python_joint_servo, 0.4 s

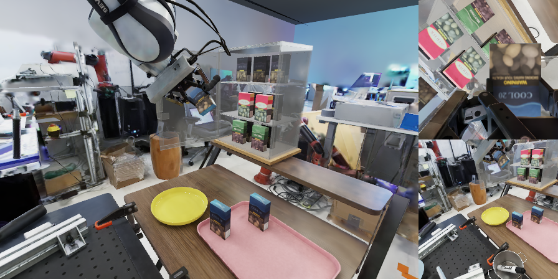R joints -5 1 16 -129 -121 173 74, 609 167 350, 80 5 -60, -51 59 -63, 52. Camera 230 -364 427, 58 75 -32, 79 -61 0
arm.servo_j([-0.081, 0.015, 0.278, -2.249, -2.118, 3.011, 1.291])
arm.gripper.move(0.052)

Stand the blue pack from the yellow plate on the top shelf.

arm.servo_j([-0.079, -0.020, 0.281, -2.206, -2.303, 2.937, 1.832])
